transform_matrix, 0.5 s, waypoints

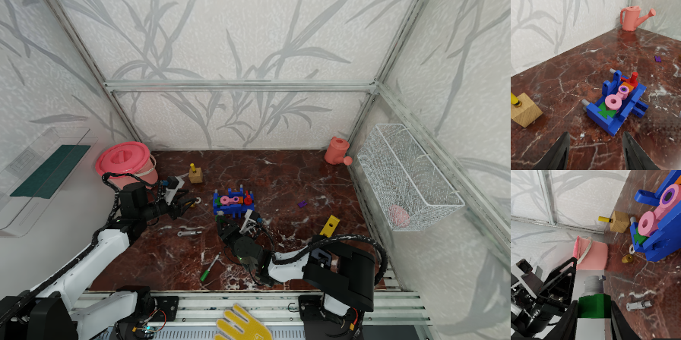R 246 62 150, 79 61 -11, 2 -21 -98, 31. L 329 186 179, 64 -66 -39, -72 -70 0, 46. Camera -53 -57 797, 64 0 -77, 0 -100 0
right matrix: 0.617 0.021 0.787 0.246 -0.768 -0.206 0.607 0.062 0.174 -0.978 -0.111 0.150; gripper: 0.031
left matrix: 0.274 -0.719 0.639 0.329 -0.284 -0.695 -0.660 0.186 0.919 -0.001 -0.394 0.179; gripper: 0.046

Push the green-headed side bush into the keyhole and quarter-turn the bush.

right matrix: 0.546 0.052 0.836 0.289 -0.578 -0.699 0.421 0.068 0.606 -0.713 -0.352 0.054; gripper: 0.020
left matrix: 0.573 -0.641 0.511 0.303 -0.481 -0.768 -0.424 0.255 0.664 -0.003 -0.748 0.118; gripper: 0.045
